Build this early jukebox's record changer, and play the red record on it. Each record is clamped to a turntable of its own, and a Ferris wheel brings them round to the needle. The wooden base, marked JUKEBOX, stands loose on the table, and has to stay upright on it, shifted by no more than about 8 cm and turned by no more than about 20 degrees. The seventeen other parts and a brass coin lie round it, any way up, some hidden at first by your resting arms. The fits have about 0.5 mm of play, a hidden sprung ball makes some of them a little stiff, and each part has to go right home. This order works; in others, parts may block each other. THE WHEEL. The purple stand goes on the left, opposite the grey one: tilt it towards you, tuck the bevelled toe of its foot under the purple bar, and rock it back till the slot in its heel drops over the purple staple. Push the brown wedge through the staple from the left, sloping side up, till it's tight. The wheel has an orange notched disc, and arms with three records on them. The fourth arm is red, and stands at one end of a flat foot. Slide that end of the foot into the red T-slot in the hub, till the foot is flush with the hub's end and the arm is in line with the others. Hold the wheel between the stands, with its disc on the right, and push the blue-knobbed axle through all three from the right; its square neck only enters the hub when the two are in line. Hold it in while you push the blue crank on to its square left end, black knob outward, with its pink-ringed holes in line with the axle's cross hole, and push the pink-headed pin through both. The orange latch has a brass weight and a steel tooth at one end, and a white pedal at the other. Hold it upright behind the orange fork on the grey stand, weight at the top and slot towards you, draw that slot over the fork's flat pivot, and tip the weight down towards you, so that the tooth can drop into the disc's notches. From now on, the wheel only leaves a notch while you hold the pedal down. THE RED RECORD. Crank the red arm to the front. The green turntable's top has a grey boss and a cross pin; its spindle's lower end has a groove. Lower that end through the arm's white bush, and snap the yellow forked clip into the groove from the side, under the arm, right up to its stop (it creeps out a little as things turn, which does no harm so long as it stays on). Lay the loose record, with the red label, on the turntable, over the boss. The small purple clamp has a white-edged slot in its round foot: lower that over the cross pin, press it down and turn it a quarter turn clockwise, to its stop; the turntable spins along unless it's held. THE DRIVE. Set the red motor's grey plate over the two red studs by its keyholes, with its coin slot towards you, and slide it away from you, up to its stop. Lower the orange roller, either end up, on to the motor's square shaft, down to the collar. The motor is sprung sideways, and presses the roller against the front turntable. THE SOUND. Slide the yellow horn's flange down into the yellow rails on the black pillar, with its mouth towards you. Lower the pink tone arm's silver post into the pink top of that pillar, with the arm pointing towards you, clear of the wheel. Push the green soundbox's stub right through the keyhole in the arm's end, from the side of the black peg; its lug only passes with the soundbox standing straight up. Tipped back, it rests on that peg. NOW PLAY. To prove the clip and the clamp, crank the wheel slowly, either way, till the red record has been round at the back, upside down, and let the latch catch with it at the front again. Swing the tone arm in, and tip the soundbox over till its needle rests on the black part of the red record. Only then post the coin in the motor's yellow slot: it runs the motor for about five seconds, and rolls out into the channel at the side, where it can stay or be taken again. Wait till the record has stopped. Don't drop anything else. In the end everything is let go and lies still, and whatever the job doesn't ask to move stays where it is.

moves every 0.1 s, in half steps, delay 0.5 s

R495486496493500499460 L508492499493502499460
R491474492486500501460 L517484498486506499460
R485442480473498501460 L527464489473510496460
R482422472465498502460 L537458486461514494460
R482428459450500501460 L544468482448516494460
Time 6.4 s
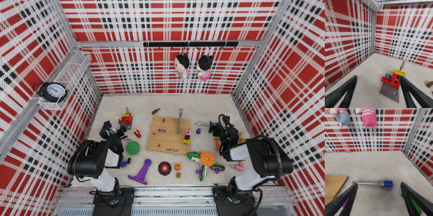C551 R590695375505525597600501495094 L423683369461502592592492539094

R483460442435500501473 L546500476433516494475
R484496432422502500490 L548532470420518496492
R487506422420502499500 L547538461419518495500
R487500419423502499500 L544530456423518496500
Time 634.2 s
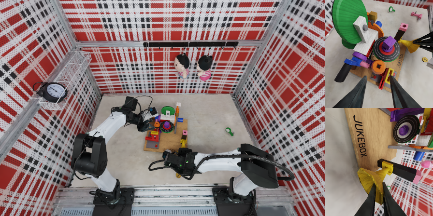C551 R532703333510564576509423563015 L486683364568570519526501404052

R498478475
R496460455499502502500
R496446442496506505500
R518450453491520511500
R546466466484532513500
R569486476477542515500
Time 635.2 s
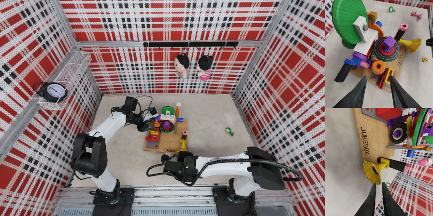C551 R531695325509564576513424563015 L486683364568570519526501404052

R573510477470546524500
R582522477469548521500
R591534474469548519500
R593540475470546517500
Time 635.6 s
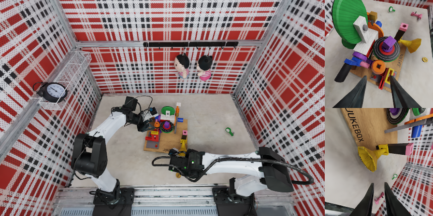C551 R542692323518572567534432565029 L486683364568570519526501404052

R591538474472546518500
R558530477477530515500
R553528479477530515500
R558532480476530517500
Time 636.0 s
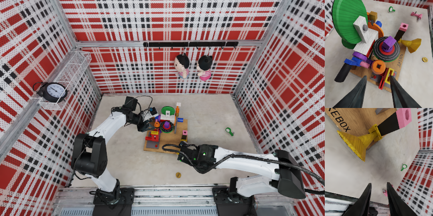C551 R555692322522582552561446558035 L486683364568570519526501404052

R548528483479524513500
R551528482479524516500
R551528482479524519500
R544526484480520515500
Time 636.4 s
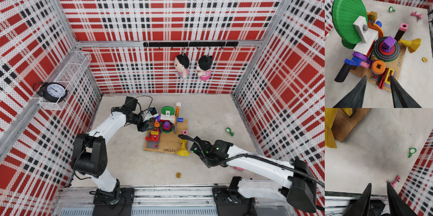C551 R567695321525588541576456548035 L486683364568570519526501404052

R544526484480520518500
R544528487479522522500
R539526488482518519500
R539524491483518520500
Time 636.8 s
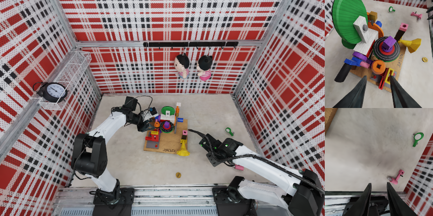C551 R577697320526592531586464535035 L486683364568570519526501404052

R539526493482516524500
R534522494486516520500
R536526494484516523500
R539528496484516526500
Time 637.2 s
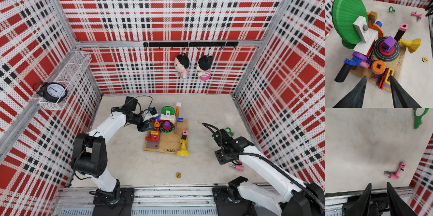C551 R591700318525595518595472515035 L486683364568570519526501404052

R534524497487516523500
R530520504489514522500
R524512512495510522500
R535512514495518522500
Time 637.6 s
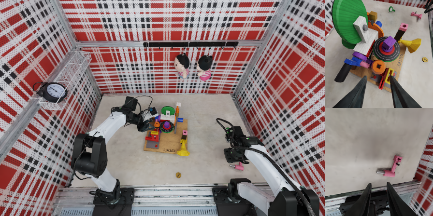C551 R598702318521597511598479504035 L486683364568570519526501404052

R523506516500510518500
R514504517502506517500
R512504517502504517500
R514504514500506516500
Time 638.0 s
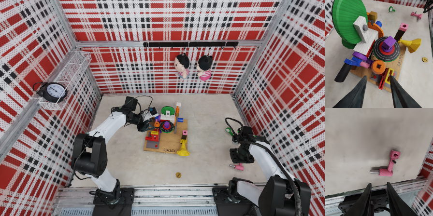C551 R606706315514599500599486492035 L486683364568570519526501404052

R513504513500506516500
R509504515501504514500
R507504514501504514500
R507504514501504514500
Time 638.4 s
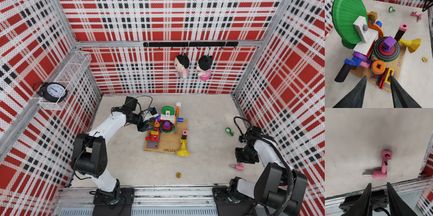C551 R612707315509599496598490482035 L486683364568570519526501404052

R509504515501506514500
R504502514503504513500
R499502514504500511500
R493500512504498511500
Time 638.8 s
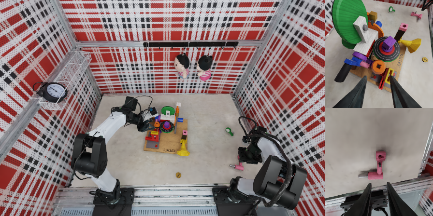C551 R615708315506600494597493477035 L486683364568570519526501404052

R491500514504498511500
R493500512502498510500
R493500512502498510500
R492502509504498508500
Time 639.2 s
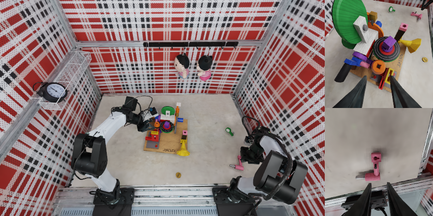C551 R618708315504600492596494473035 L486683364568570519526501404052

R493502505502500507500
R496500502
hold
hold
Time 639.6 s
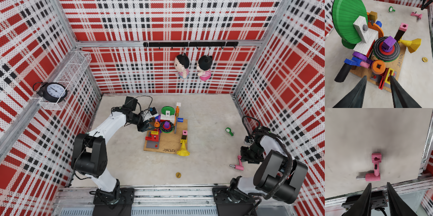C551 R618708316503600493596495473035 L486683364568570519526501404052

hold
hold
hold
R498520496
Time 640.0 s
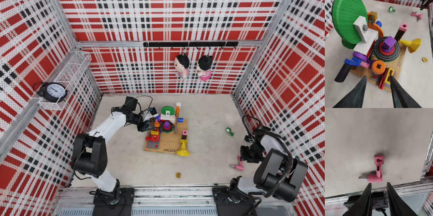C551 R617708317499600494596499473035 L486683364568570519526501404052

R499536494498498499500
R499546494
R496550492
R499542494
R501536496
R503530497
R501530496
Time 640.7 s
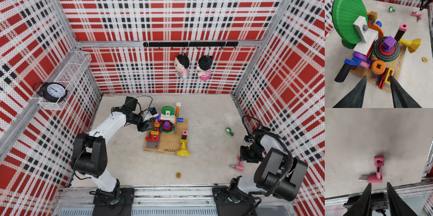C551 R617710317499600494596499473035 L486683364568570519526501404052

R499530494
R498530493
R498530490
R498522493
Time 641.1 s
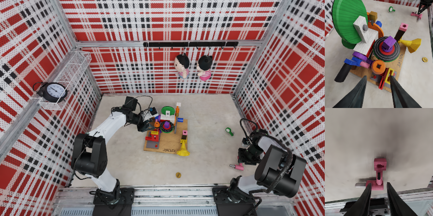C551 R617716317499600494597500474035 L486683364568570519526501404052

R498516493
R498512493
R498512490
R498512490
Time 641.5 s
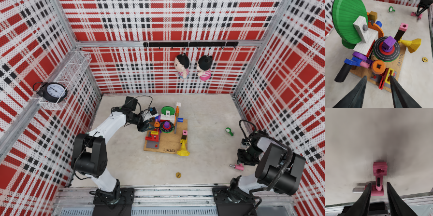C551 R617719317499600494597499474035 L486683364568570519526501404052

R498510490
R499504494
hold
hold
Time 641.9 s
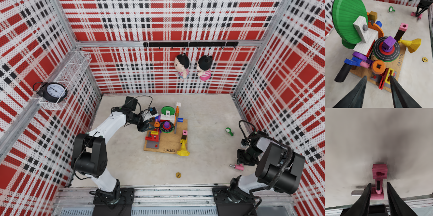C551 R617720317499600495597499474035 L486683364568570519526501404052

hold
R500500500497500500465
R500500500497500500465
R500500500497500500485
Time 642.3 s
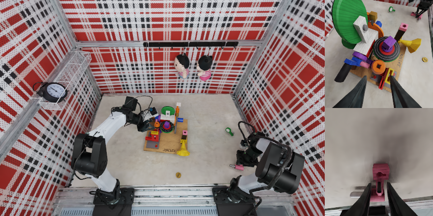C551 R616721316499600494597499474035 L486683364568570519526501404052

R500500500500500500487
R500500500500500500487
R500500500500500500487
hold
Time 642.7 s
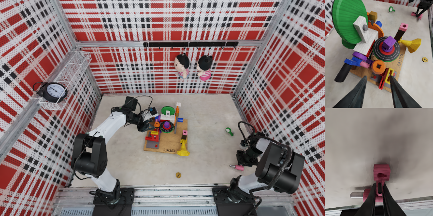C551 R616721316499600494597499474014 L486683364568570519526501404052

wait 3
R500496500
R500492500
R500484500
R500476500
R497466503
R498460509504496498490
R490456515514490496490
R480454518519484495490
R467454522528474494490
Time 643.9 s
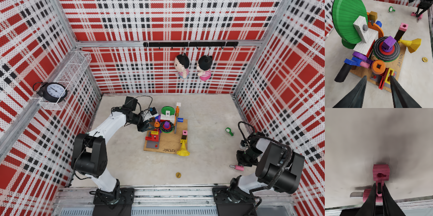C551 R616721315499600493597500474014 L486683364568570519526501404052

R455458523532468493490
R445464522535464495490
R441466521537462496490
R443466525538462498490
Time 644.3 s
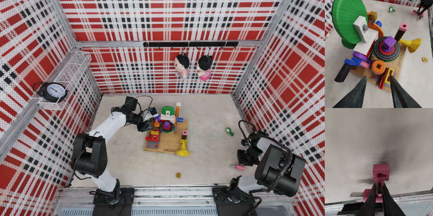C551 R616717316500600494597499476014 L486683364568570519526501404052

R441464527538462498490
R443464531538460498490
R443462531539460496490
R445464532539462496490
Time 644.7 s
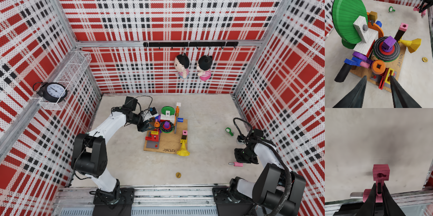C551 R610710319506599510600495491014 L486683364568570519526501404052

R444464534541462497490
R445462538542462496490
R444460539542462496490
R444454542545460496490
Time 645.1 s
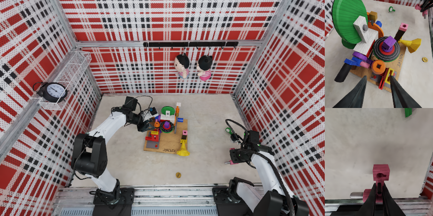C551 R601705322505595530599491513014 L486683364568570519526501404052

R447452542548462495490
R447450542548462495490
R444448542548462495490
R445444545551462495490
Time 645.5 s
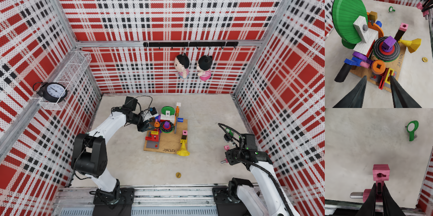C551 R593701325500589545594484531014 L486683364568570519526501404052

R447444545551464495490
R447440545553464495490
R445434545553462495490
R442430545555462496490
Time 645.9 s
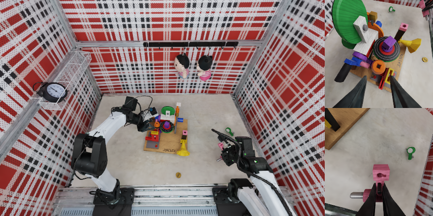C551 R586696328493581559587476544014 L486683364568570519526501404052

R442428545555460496490
R457438537545472498490
R469446529536482504490
R478454521526488506490
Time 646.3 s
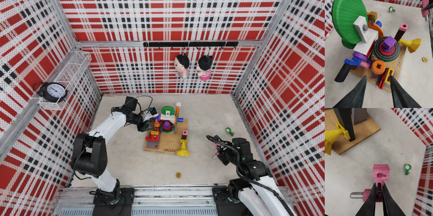C551 R578692331482570569576465555013 L486683364568570519526501404052

R484460516522492508490
R484464513519494508490
R485466511518494507490
R488470511515496507490
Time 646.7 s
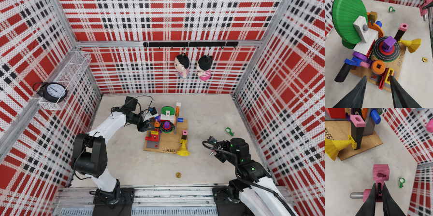C551 R573688335474560576565452560013 L486683364568570519526501404052

R491480508512496505490
R495488506507498504490
R497494503
hold
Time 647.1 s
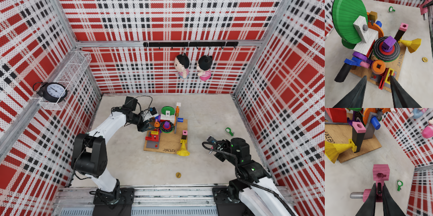C551 R571686336472555579563449558013 L486683364568570519526501404052

hold
hold
R485490506510490498490
R469478513521478494490
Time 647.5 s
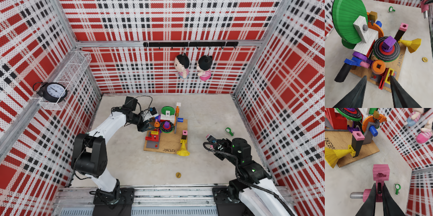C551 R570683337469551581563448557014 L486683364568570519526501404052

R451468519529466493490
R443462525533462491490
R437458529535458490490
R436452530537456489490
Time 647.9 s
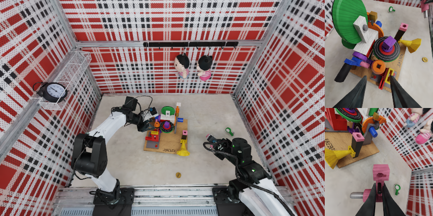C551 R570683338468549581563447557014 L486683364568570519526501404052

R436446527540456492490
R434440526543456492490
R437436523548456493490
R437436520548456493490
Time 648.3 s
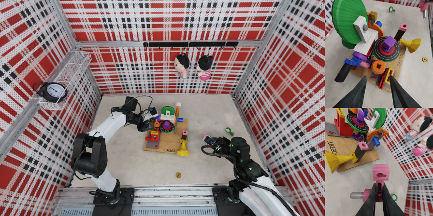C551 R564680340458542581553439559014 L486683364568570519526501404052

R439434520550456492490
R442436517550458492490
R445432514553460495490
R446430512553460495490
